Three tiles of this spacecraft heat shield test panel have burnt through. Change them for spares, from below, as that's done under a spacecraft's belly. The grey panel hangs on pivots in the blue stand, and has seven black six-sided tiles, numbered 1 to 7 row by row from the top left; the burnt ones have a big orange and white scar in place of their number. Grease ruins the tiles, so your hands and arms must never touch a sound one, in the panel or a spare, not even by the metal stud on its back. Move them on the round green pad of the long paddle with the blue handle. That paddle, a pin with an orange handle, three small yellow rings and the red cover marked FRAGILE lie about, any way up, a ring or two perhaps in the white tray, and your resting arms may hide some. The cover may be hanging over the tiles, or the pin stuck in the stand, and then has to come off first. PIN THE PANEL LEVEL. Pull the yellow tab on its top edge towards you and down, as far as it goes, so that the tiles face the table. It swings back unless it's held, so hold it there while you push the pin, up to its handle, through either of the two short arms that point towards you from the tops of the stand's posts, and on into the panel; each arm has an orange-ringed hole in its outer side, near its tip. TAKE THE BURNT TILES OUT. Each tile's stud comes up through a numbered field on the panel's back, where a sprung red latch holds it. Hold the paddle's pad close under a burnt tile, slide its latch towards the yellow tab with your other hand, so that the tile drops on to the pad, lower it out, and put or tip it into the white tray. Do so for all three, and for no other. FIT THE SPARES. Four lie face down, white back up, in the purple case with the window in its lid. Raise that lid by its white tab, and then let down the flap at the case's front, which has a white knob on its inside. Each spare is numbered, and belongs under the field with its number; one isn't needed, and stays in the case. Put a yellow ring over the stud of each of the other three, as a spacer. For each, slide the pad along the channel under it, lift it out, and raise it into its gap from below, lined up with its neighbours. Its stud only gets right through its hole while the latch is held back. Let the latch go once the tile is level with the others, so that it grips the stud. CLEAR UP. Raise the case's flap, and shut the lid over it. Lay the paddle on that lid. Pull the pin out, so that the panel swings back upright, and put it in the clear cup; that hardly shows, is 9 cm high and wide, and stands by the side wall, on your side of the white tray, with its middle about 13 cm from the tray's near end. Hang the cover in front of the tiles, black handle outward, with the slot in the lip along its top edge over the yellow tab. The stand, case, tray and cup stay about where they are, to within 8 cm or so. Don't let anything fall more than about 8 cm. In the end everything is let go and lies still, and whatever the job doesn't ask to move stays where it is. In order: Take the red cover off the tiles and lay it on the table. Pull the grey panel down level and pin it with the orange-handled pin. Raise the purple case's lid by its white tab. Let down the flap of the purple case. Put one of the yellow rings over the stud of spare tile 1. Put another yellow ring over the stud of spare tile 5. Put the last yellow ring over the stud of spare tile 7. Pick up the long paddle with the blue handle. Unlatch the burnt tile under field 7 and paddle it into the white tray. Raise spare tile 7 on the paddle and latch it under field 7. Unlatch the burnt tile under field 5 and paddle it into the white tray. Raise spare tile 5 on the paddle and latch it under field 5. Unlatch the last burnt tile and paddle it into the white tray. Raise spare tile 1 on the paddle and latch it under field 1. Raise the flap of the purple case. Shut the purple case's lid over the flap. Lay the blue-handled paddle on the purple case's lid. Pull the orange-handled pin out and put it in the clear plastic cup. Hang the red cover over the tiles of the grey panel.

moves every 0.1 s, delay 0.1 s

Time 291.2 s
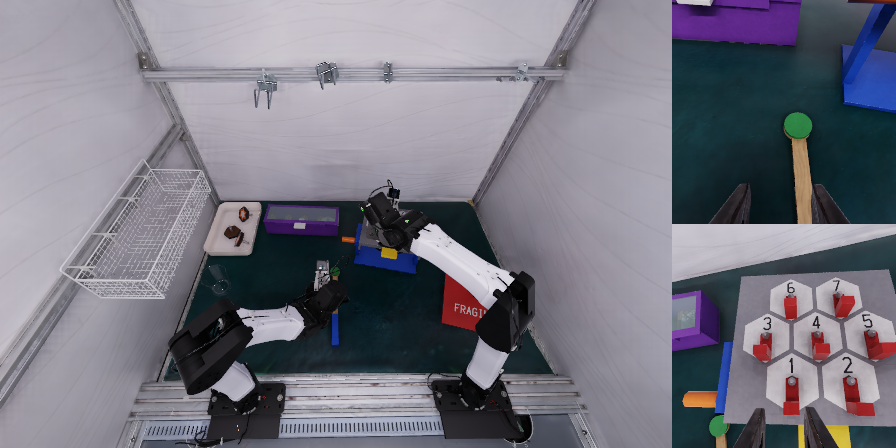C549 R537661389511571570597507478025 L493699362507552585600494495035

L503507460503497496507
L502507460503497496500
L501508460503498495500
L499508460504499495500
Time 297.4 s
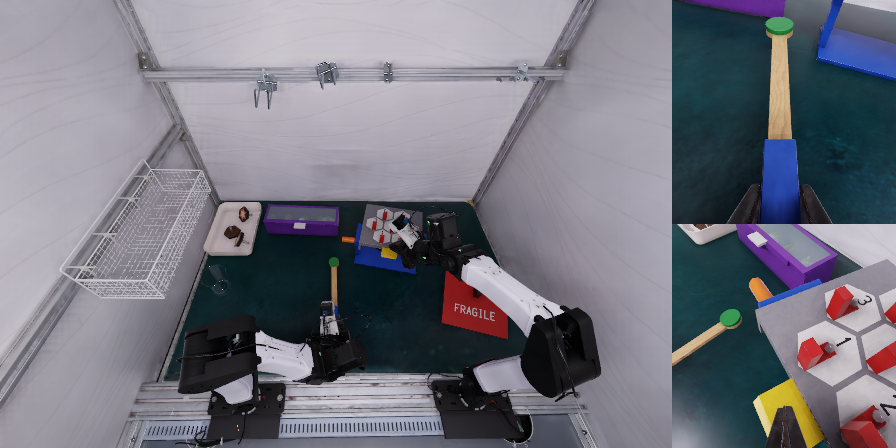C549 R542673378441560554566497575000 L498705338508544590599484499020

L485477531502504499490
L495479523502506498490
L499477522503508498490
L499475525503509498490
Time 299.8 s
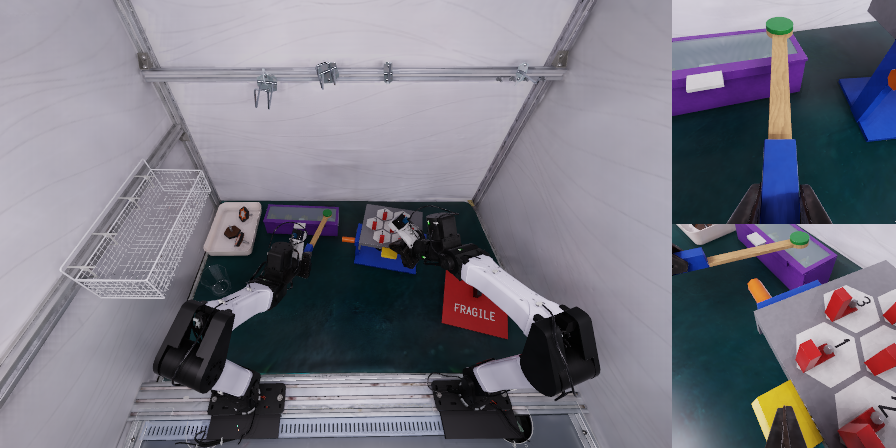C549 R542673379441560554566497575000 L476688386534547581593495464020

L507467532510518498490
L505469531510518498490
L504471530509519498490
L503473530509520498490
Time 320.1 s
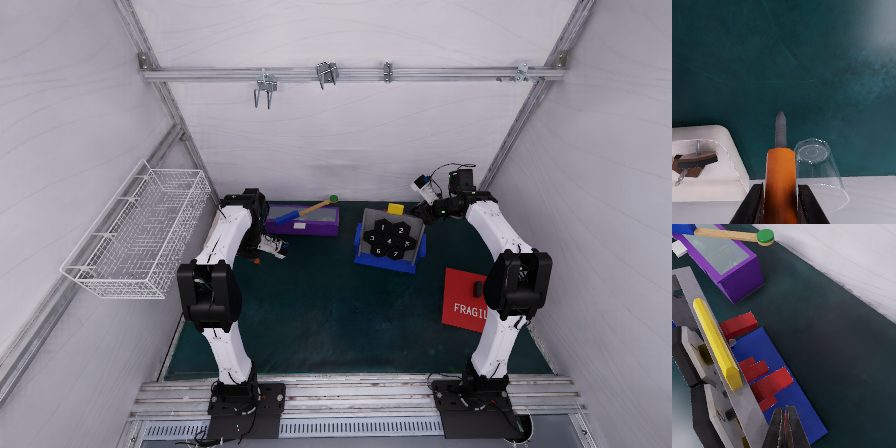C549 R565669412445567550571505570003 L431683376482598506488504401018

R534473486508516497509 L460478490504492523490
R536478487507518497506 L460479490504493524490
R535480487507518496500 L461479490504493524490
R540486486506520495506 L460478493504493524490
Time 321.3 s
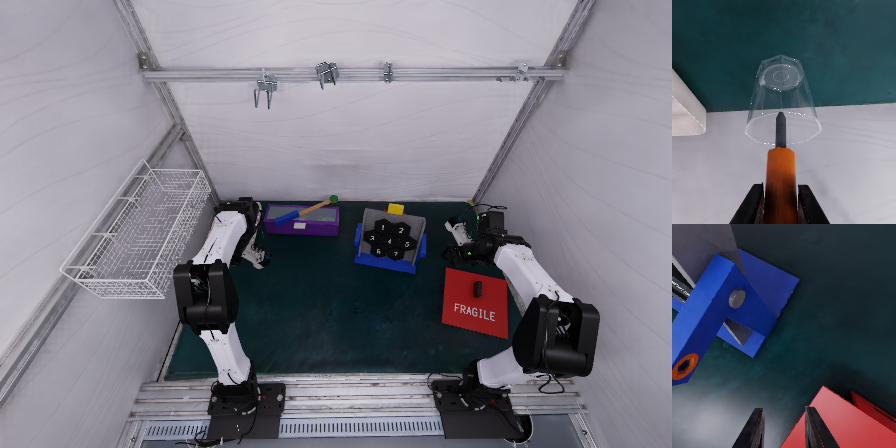C549 R591687377478585548596510527027 L411682370447585497498496400018

R532468506523518493506 L489482500506498509490
R532469508523518492506 L488482500505498509490
R533469508523517492500 L489482500505498508490
R533470509523517491500 L490483500505498507490
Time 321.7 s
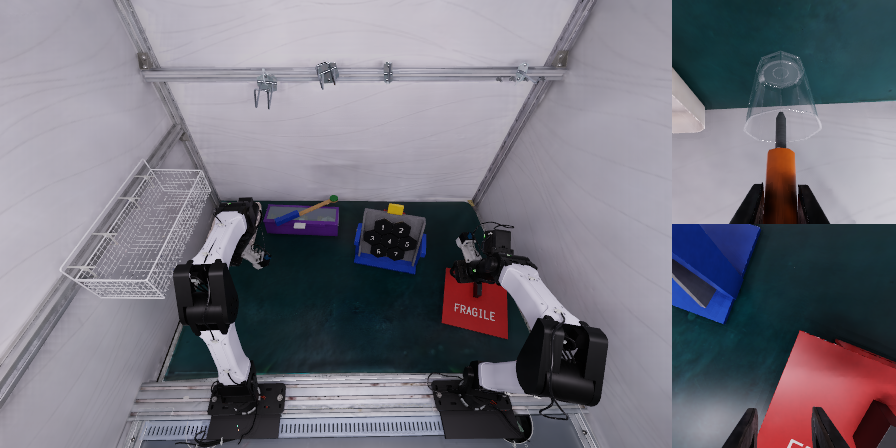C549 R598695366490588546599507510034 L410681370445584498499496400018

R533471508523517491500 L492486500504499506490
R533472508523517490500 L495491500503499504490
R533473509523517490500 L498496501
R532472512523516490500
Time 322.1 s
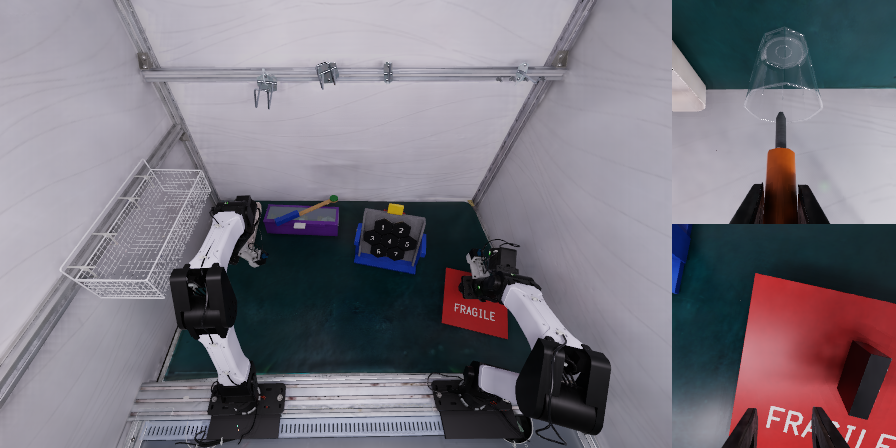C549 R605702355501590544600502494034 L408677369441581500500500400018

R530470516523514490500
R526465524524511490500 L501502501
R524464528523509490500 L501502501
R522465531522507491500 L501501501
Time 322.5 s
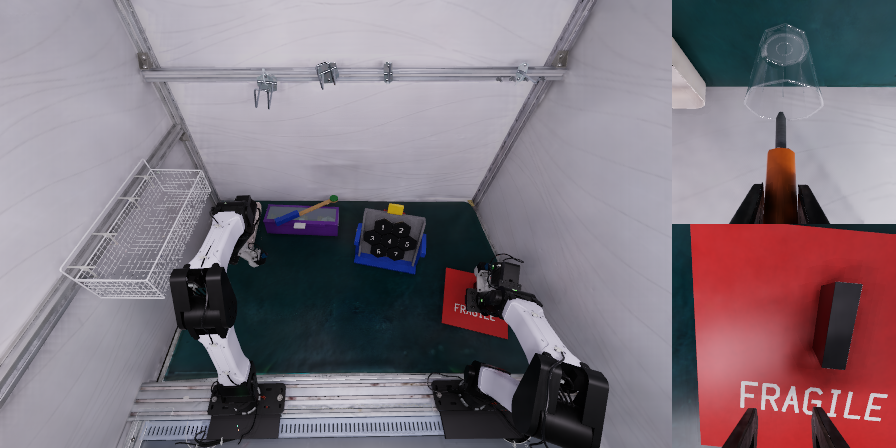C549 R609707347508591541598499482034 L408677369440580500500501400018

R522465532522506491500
R521465533522505492500
R519464534522504491500
R518464538521503492500
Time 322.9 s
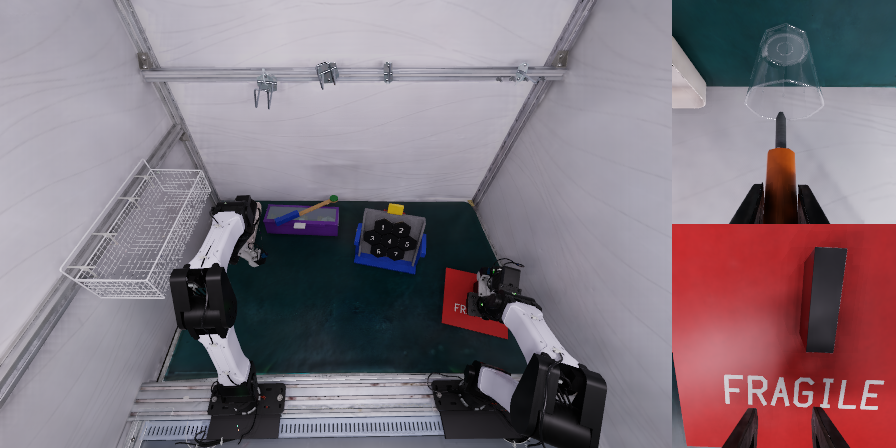C549 R610710344511592538597498477034 L408677369440580500500501400018

R516465540520501493500
R516467542519501493500
R516467543519500493500
R516462544521500493500
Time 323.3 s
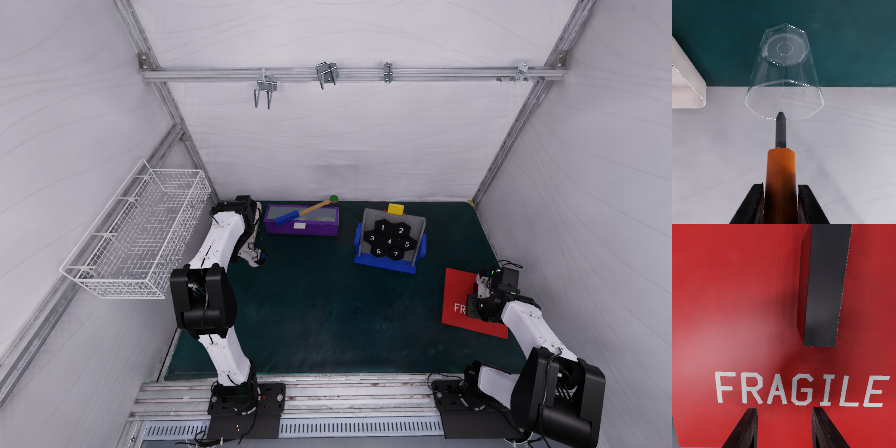C549 R610712342510593534597498476034 L408677369440580500500501400018

R516458546523500492500
R517456546524500491500
R517456546524500491500
R517456546524500491500
R517456546524500491500 L501502500
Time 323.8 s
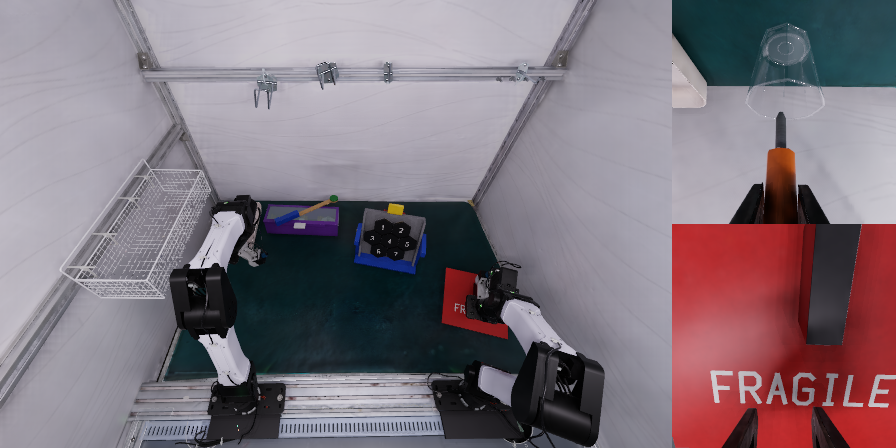C549 R610713342510594533597498476034 L408677370440580501500501400018

R516458544523500492500 L501502500
R513466536520500493500
R510477527515500495500
R507487518510500497500
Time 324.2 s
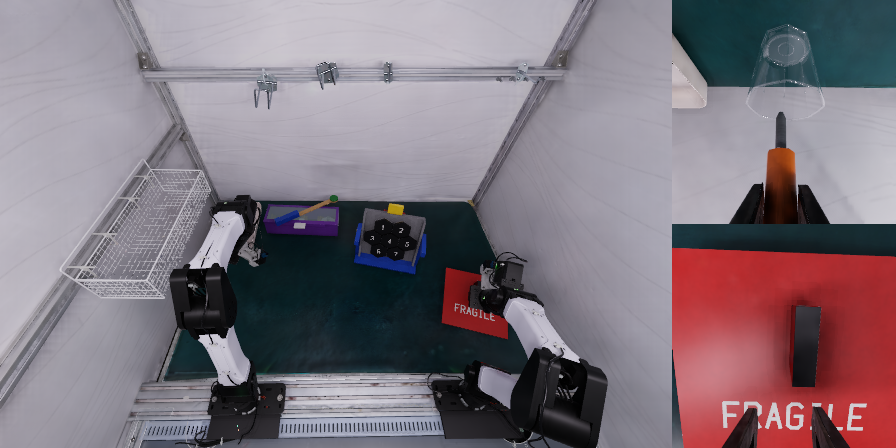C549 R613705350514588545597497476034 L408677370441580501500501400018

R505491513507500498500
R504494510505500498500
R502496506503500499500
R501498503
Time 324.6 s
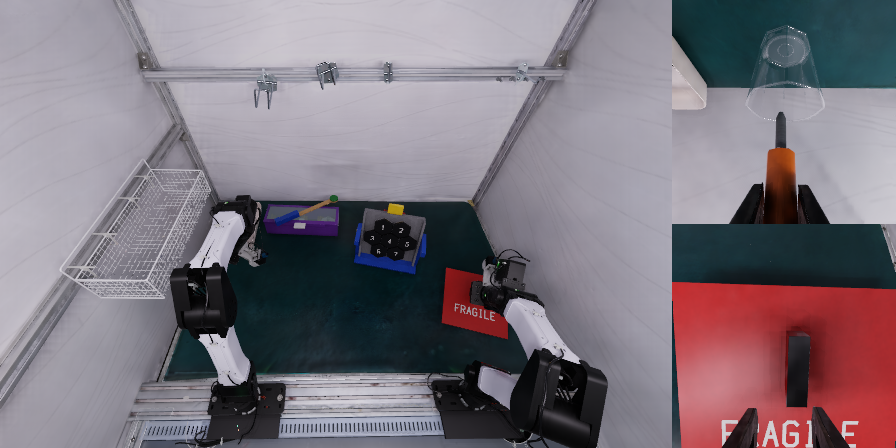C549 R615703353516585550597496475034 L408677370441581500500501400018

hold
hold
hold
R499501500497494497500 L496505502501501500490
R498500500495488494500 L493510504502502500490
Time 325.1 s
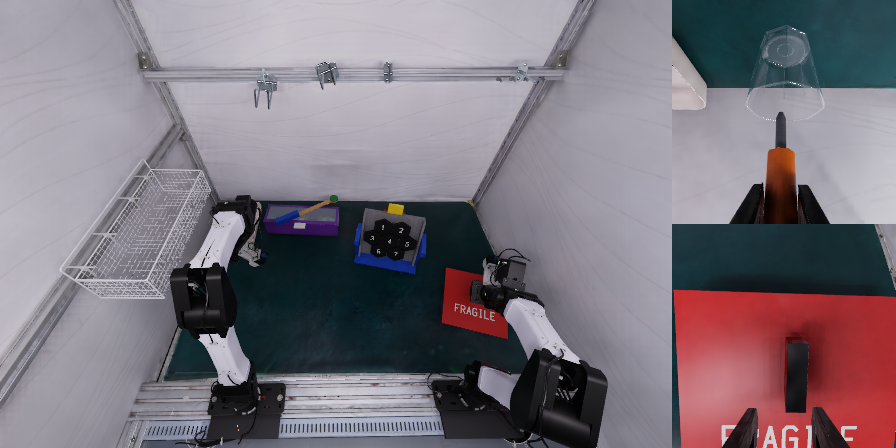C549 R615702354517584552597496475034 L408677370441581500500501400018

R498499502493482491500 L487520504
R498500501491478490500 L482527502
R499500501490476489500 L479529502
R498500501489475489500 L478528504504501501490
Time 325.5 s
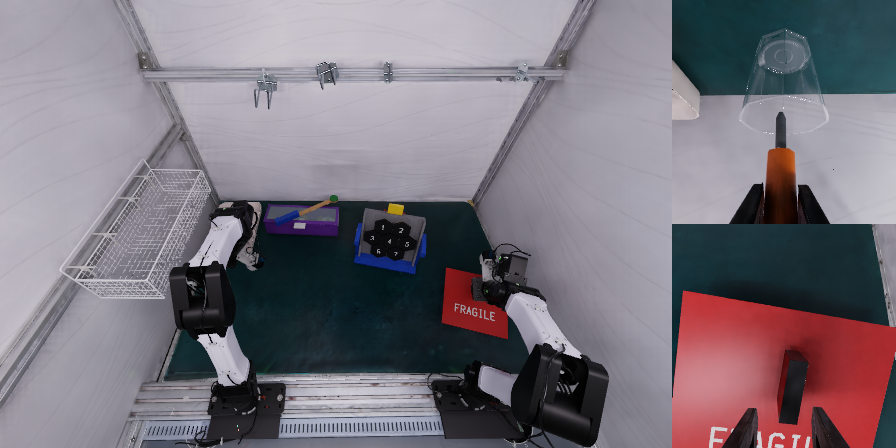C549 R616700357517584552599486490034 L404684369441581499500499400018

R497501501489475489500 L479526505504502501490
R497501500489474489500 L480525506504502501490
R496502499489474489500 L482521506504502501490
R497502499489474489500 L485520505503502500490
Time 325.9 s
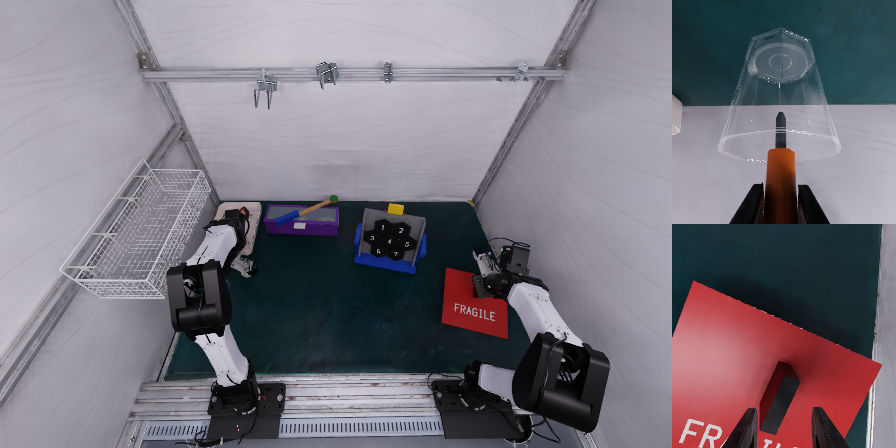C549 R618697360517585550595473513034 L398692369441581500500500400018

R497502499488474490500 L487519502501501500490
R497502499488474490500 L489519498500500500490
R497502499488474490495 L493515498
R497503498488474490495 L496510498
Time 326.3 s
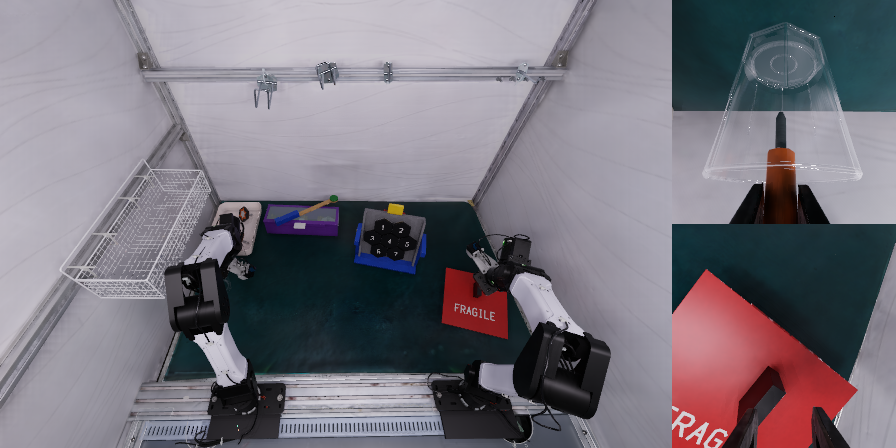C549 R619695363516586548586464537033 L394697369441581500500501400018

R497504498488474490500 L498506500500500500514
R498504498488474490500 L498505499500500500511
R498505499488474490500 L499505498500500500508
R499506499488474489500 L498505498
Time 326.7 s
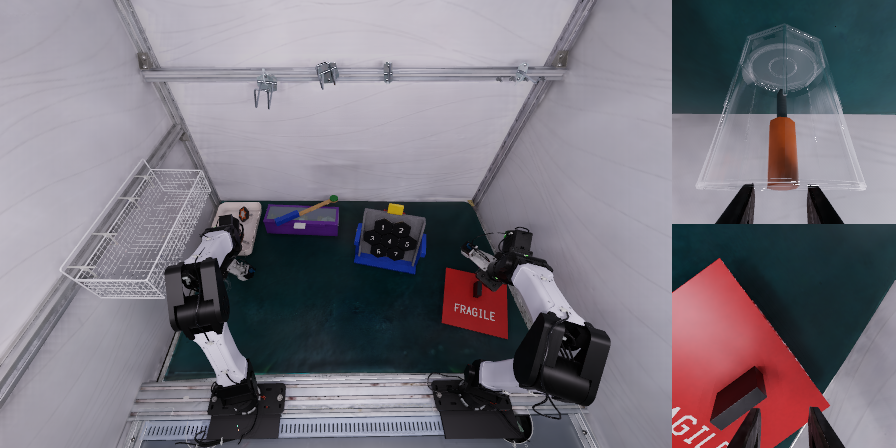C549 R620693366516588546570458558030 L394698369441581500501501400029

R499507499487474489500 L499505498
R500508499487474489500 L499503499
R500508499487474490500
R500508499487474490500
